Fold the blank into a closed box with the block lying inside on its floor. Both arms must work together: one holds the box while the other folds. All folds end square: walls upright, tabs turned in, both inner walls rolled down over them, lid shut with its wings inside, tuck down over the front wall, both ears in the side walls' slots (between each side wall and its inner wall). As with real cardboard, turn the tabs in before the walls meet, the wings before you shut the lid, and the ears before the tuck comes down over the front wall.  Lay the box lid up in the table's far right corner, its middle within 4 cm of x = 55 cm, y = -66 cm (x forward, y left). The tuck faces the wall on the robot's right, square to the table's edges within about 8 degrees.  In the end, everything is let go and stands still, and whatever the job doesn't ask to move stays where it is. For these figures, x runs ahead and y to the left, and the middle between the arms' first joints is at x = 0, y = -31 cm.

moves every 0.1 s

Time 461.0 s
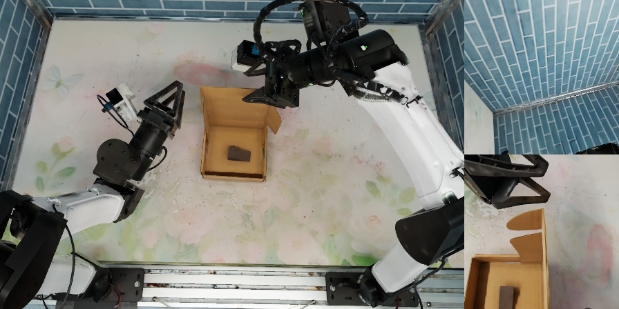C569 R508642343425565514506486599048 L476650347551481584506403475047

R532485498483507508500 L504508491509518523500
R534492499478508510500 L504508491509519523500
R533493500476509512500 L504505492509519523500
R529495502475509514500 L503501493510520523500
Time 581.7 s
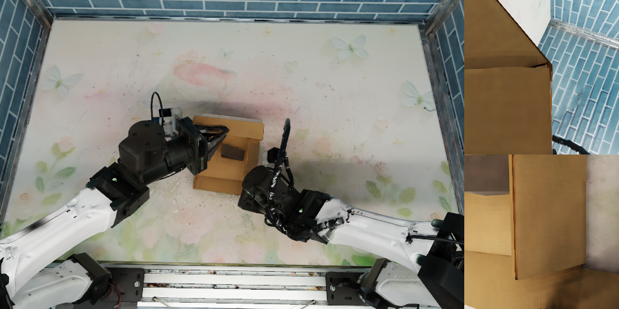C569 R510702307461582542587548488000 L499660328578530555505409542002

R511485498
R511483501
R508486510501501500518
R503487519503501501518
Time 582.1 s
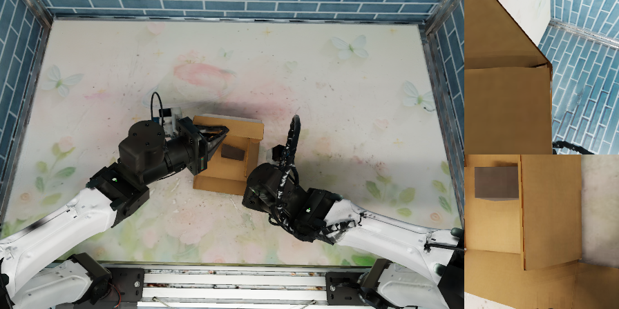C569 R512698308461581543586549487010 L499660328578530555505409542002

R500489526505501503533
R499493528505501503520
R498497520504500502511
R497499518504499503512
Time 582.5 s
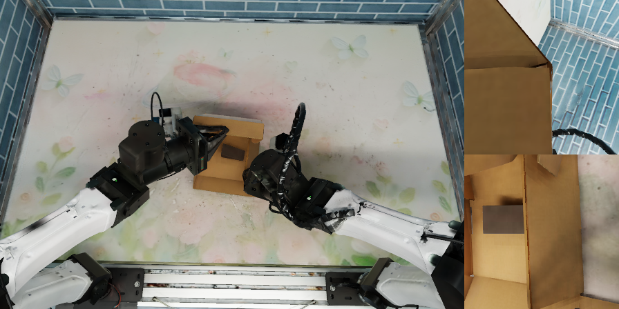C569 R513696315462580547586550486039 L499660328578530555505409542002

R497498518505499504512
R497499516504499504506
R496501514503498503500
R495502511502497502500
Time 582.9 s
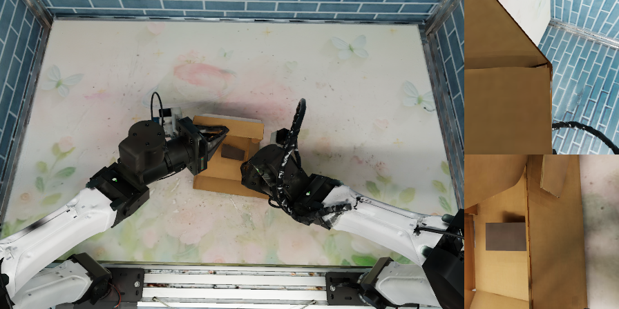C569 R513697319462578550585551486047 L499660328578530555505409542002

R494503511501497502500
R496502511501497503500
R497501510502497503500
R498502509502497503500
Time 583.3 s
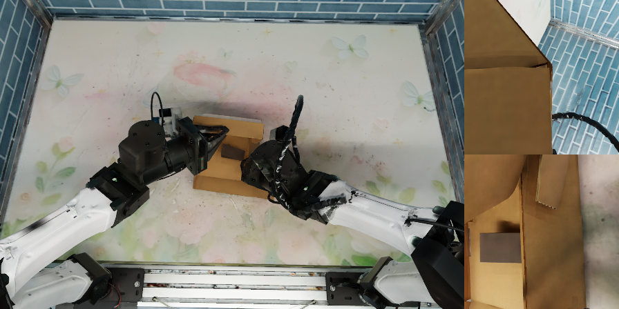C569 R513699322462578550585551486047 L499660328578530555505409542002

R499503507502497503500
R499503505501497502500
R499502503501497502500
R499502501500497501500
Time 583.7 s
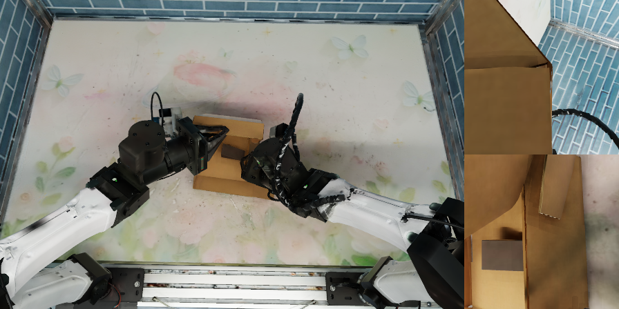C569 R513699323461577551585552487047 L499660328578530555505409542002

R499502500500497501500
R500502500500497501500
R500502500500497501500
R500502500
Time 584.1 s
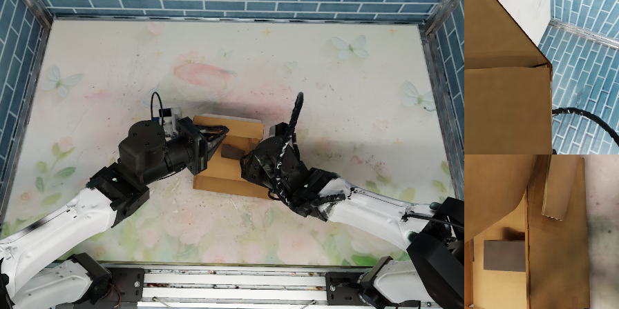C569 R512699324460576550584552488047 L499660328578530555505409542002

R500503499
R501503498
R502503498
R502503498
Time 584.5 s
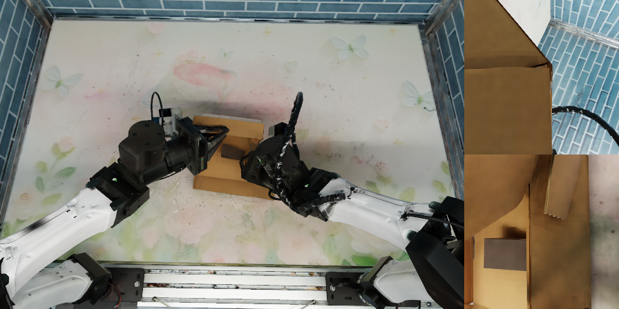C569 R512699324459576549584553489047 L499660328578530555505409542002

R501501499
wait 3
R500503501
R500506502
R500509502
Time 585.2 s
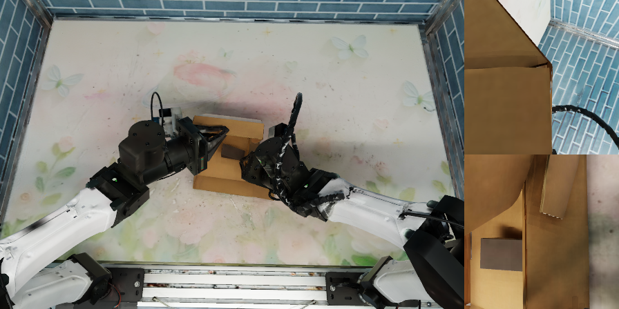C569 R512701323459577549584552489047 L499660328578530555505409542002

R501511502
R507508501501501499500
R512504500502502498500
R516500500503502495500
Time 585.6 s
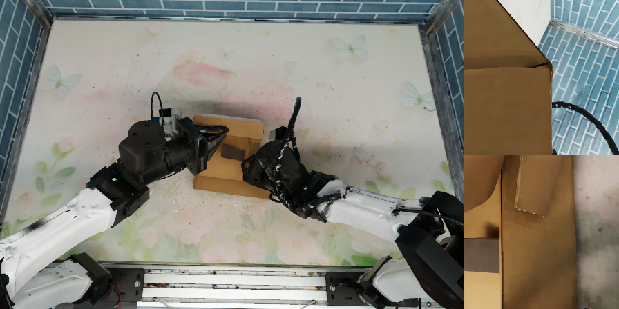C569 R514704323459577549585552489047 L499660328578530555505409542002

R520497499503503492500
R524496498503503489500
R527496498503504488500
R527498498503504487500
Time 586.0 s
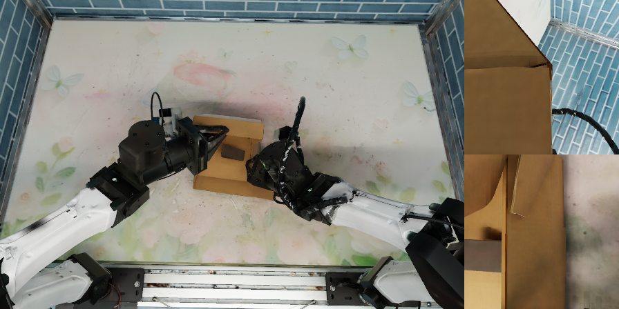C569 R516702323462577552587549490047 L499660328578530555505409542002

R527499497503504487500
R527501497502504487500
R528502496502504487500
R528504496501503487494
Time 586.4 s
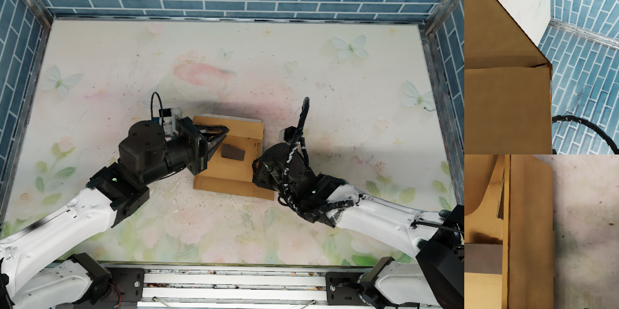C569 R520701323469578554590543490047 L499660328578530555505409542002

R528506496500503487494
R526507496499502488493
R524507496499502488500
R521507497499502489495
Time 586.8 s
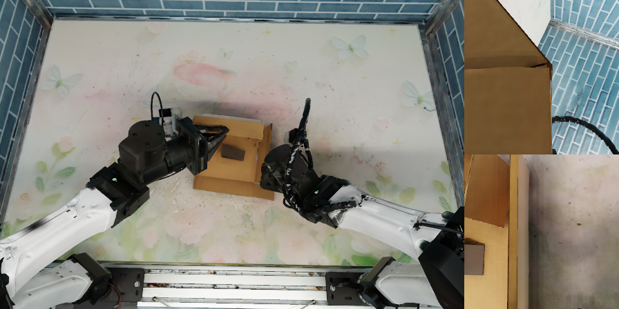C569 R526703322476581554593535489039 L499660328578530555505409542002

R519507498500502490500
R516505498500502492500
R514505498500502493500
R514498497500502494500
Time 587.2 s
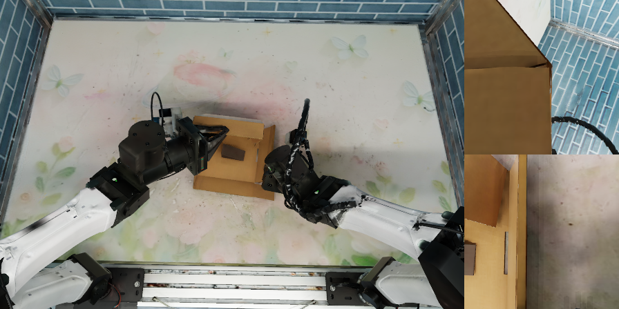C569 R527703322478581554594532489037 L499660328578530555505409542002

R514491495500502494500
R511485497500502495500
R506479500500502497500
R495478508503503503495
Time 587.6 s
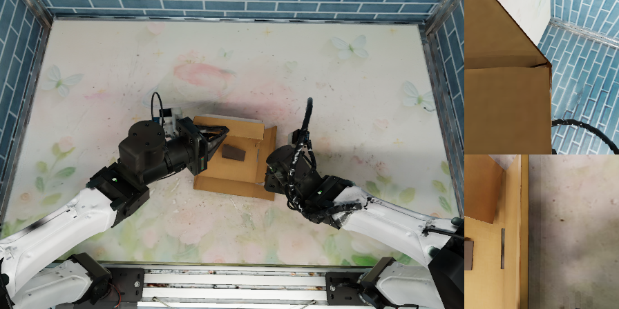C569 R528701321480582553595530489036 L499660328579529554505409542002

R485476516506504509495
R478477520508505515493
R472477524510506520495
R470479525511506524493
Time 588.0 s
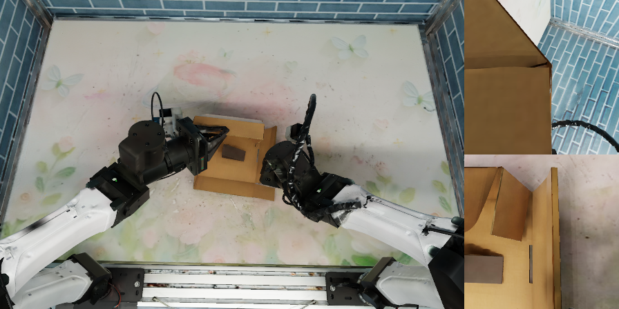C569 R524697325473576559591541488027 L499660328578530555505409542002

R471482524510505525495
R479486517507504519500
R483489513506504518500
R485490511507504518500
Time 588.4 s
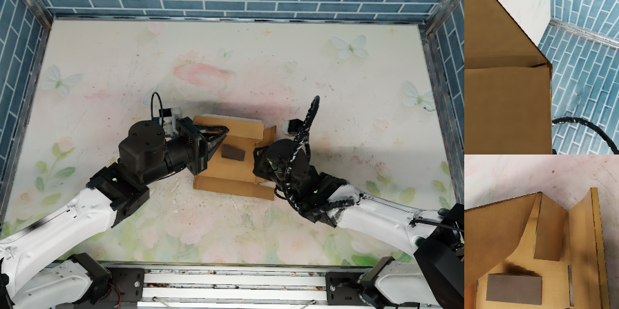C569 R518695330464567565583555489024 L499660328578530555505409542002

R488498510505503515500
R489501509504502511500
R490498509503502508500
R492497507503501506500
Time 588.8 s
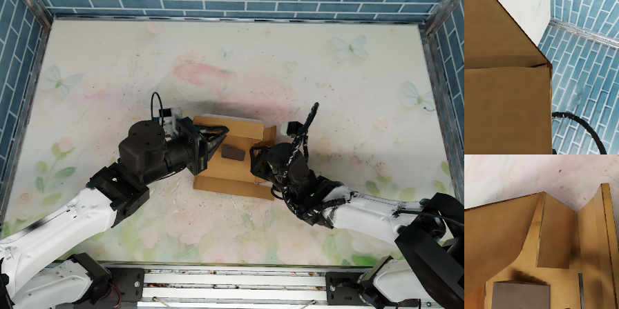C569 R516698331460561568577563489024 L499660328578530555505409542002

R494499505502501505500
R496503503501501504500
R497506501
R497504501
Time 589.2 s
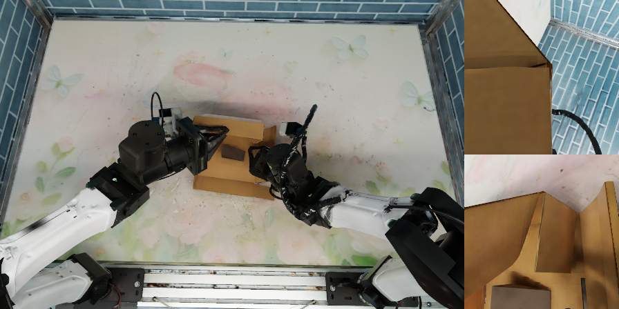C569 R515699332459560568576564490024 L499660328578530555505409542002

R497500501
R497498501
R497498501
R498499500
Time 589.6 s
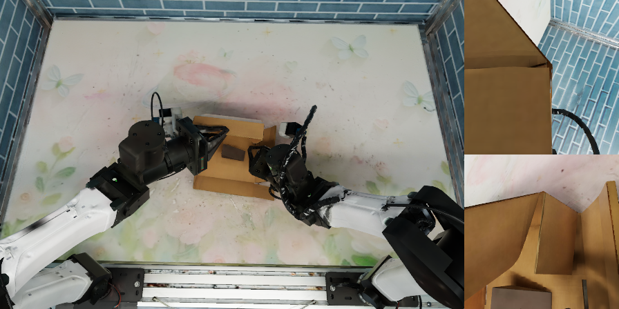C569 R515699332459559569576565490024 L499660328578530555505409542002

hold
hold
hold
R500500505
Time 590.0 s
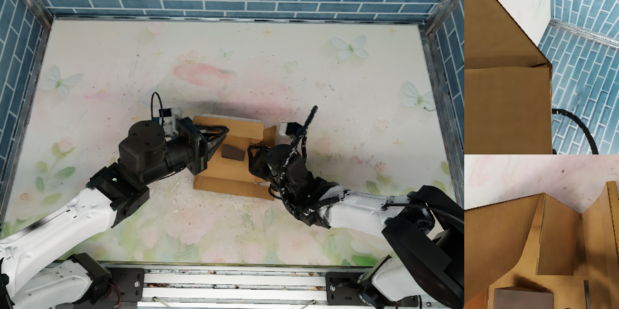C569 R515699333458559569575566489024 L499660328578530555505409542002

R500501509
R500501513
R500498517
R498495519
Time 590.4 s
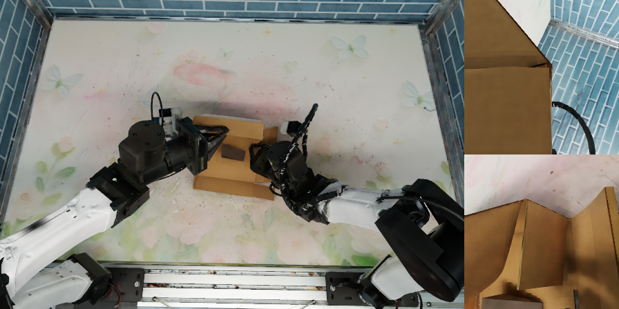C569 R516702335459561568574565487024 L499660328578530555505409542002

R498493519
R497493515503498500500
R499493511503498499500
R500493508503498499500
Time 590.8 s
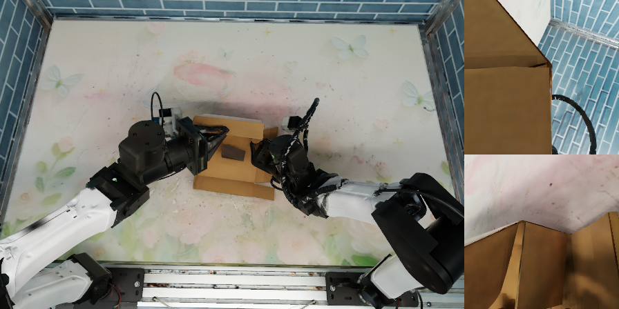C569 R516702338459560568574566487024 L499660328578530555505409542002

R502493507503498499500
R504493506503499499500
R507494505
R510495505
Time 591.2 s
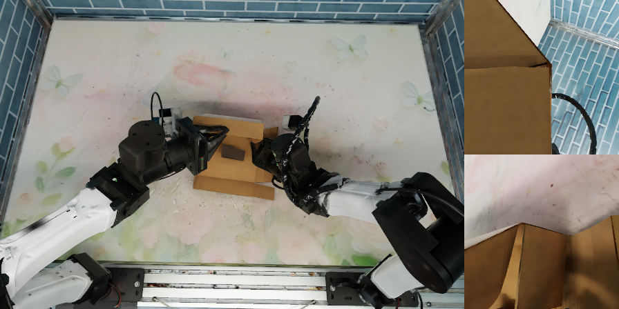C569 R517702338458560567574566488024 L499660328578530555505409542002

R510495505
R508495504
R505493504
R503492504
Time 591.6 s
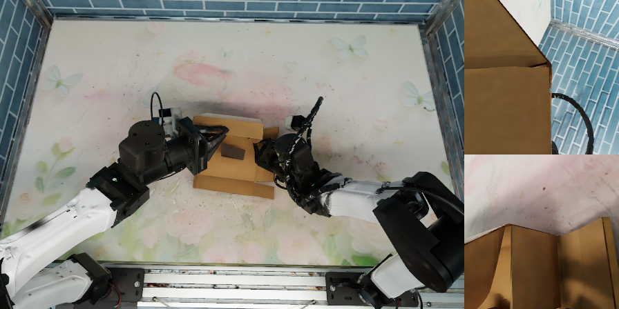C569 R518703338458561568574566487024 L499660328578530555505409542002

R503492504
R503492504
R503492504
R502493503
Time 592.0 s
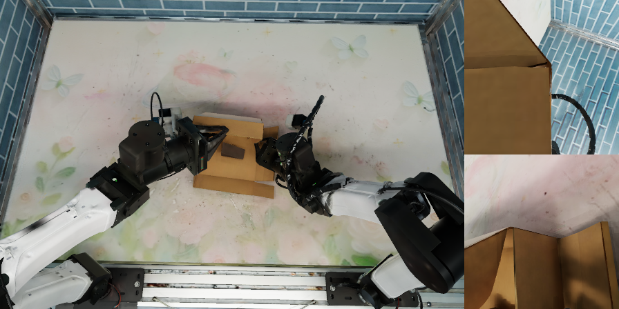C569 R519702339458560568575565489024 L499660328578530555505409542002

R501495501
hold
hold
hold
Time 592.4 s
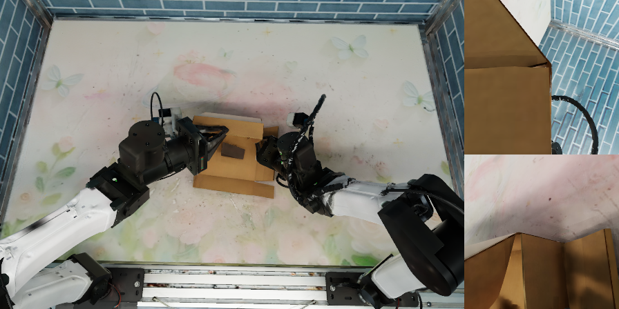C569 R519701339458559569575566489024 L499660328578530555505409542002

hold
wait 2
R499500495
R498498491
R498496486
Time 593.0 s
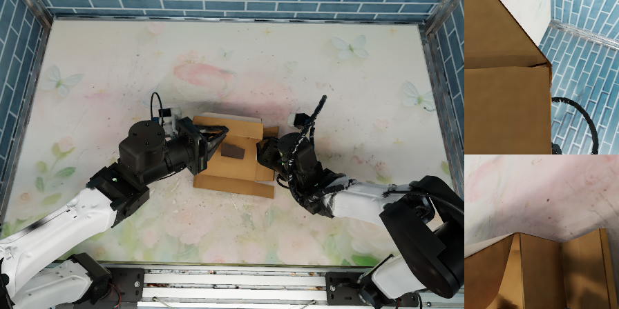C569 R520700339459559570575565490024 L499660328578530555505409542002

R496495482
R498495479
R500496478
R503498475495498503500
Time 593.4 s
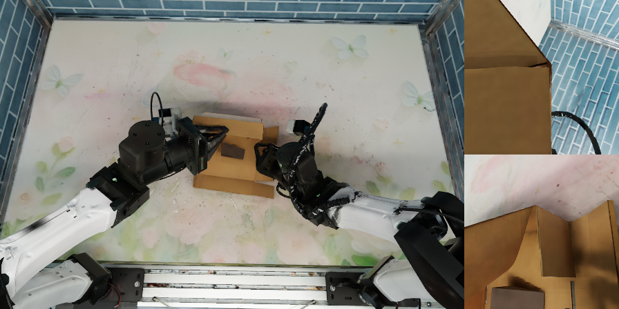C569 R519697333458558570575565491024 L499660328578530555505409542002

R504500473492494505500
R509501467487489508508
R511501462484483511508
R515500459482481513512
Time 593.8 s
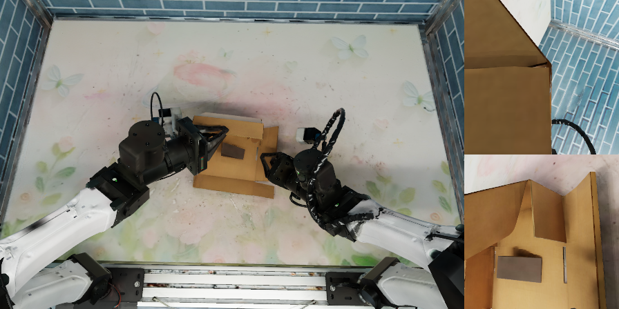C569 R522695326450558564571570492031 L499660328578530555505409542002

R513501456481478513507
R508503456482477512507
R505505457483477510500
R502508457484478510500
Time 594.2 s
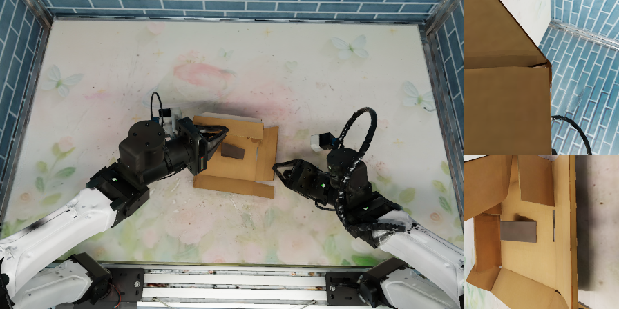C569 R529693316434558547563578492040 L499660328578530555505409542002

R499508457485479510500
R498509457486480510505
R498507460488482509505
R497505467490485508500
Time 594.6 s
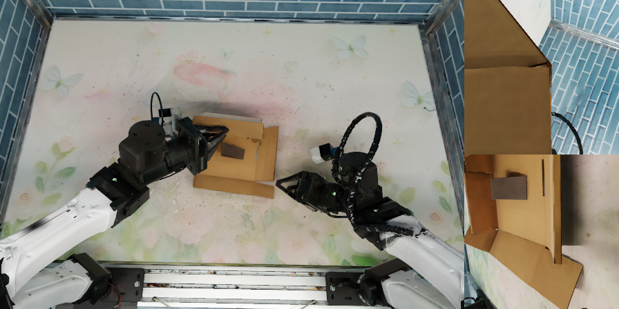C569 R531696307424558531558581491045 L499660328578530555505409542002

R494504479492488507500
R492505489494490506500
R492505494495492505500
R494504497497494505500
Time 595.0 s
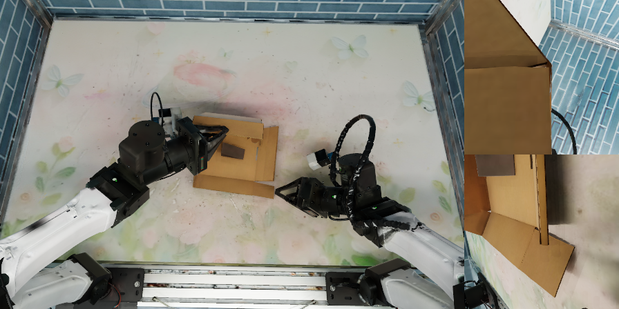C569 R530699304422558523557581489045 L499660328578530555505409542002

R495500499500495505500
R496501499500496505500
R496504497500496504500
R497507495499497504500
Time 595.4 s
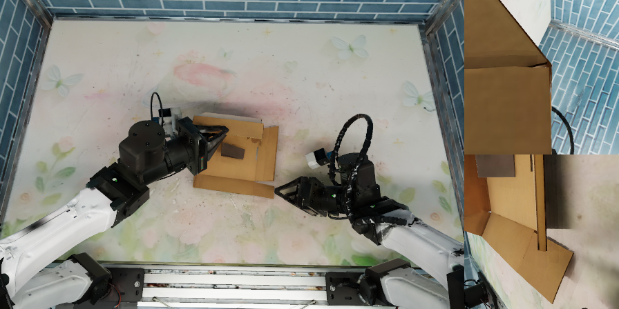C569 R530700304421556522556582491045 L499660328578530555505409542002

R497505495499497503500
R496502496499497504500
R496498497499497504500
R496499496498497503500
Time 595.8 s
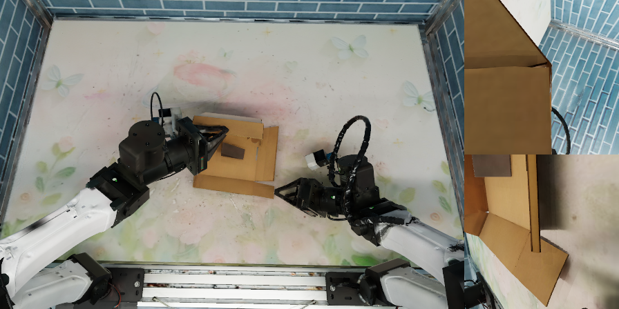C569 R530701304420556523556583492045 L499660328578530555505409542002

R497500495498497503500
R497500495498497503500
R497500496498497503500
R498500497498498502500
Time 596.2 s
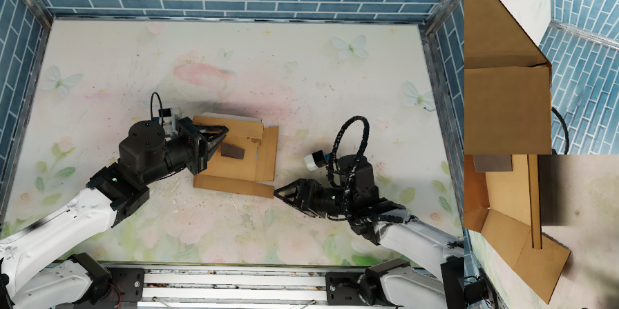C569 R530701304419555520554584491045 L499660328578530555505409542002

R499499498
hold
hold
hold
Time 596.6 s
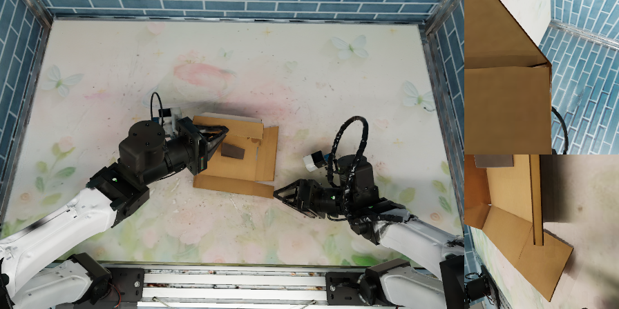C569 R529701303418554519553584491045 L499660328578530555505409542002

hold
R496501504
R492503508
R487503510
R483500512
R481495514503502500500
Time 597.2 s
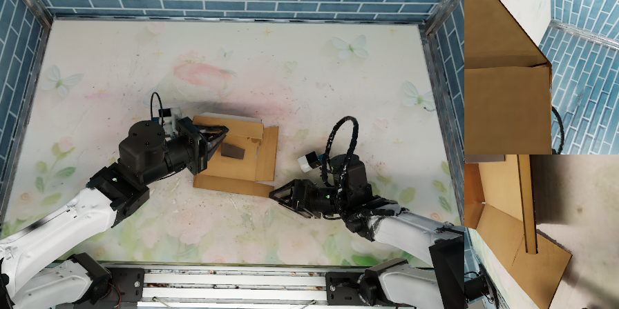C569 R526703303418555516554584490045 L499660328578530555505409542002

R481493515503503500500
R484490515503504500500
R487487515502504500500
R488485516502504500500
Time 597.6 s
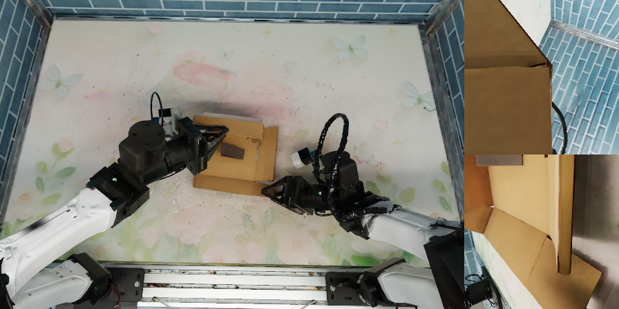C569 R522701305418554517553584492045 L499660328578530555505409542002

R488483516502503499500
R485482516501503499500
R484483514500503499500
R485486512500503499500
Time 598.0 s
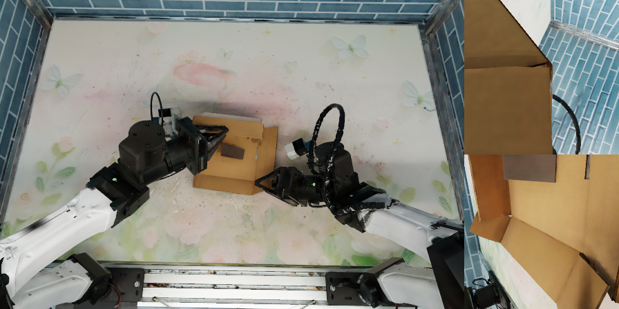C569 R518696309417553518553585493045 L499660328578530555505409542002

R488490510500503499500
R490493509499503499500
R492495509499503498500
R491496508499503498500
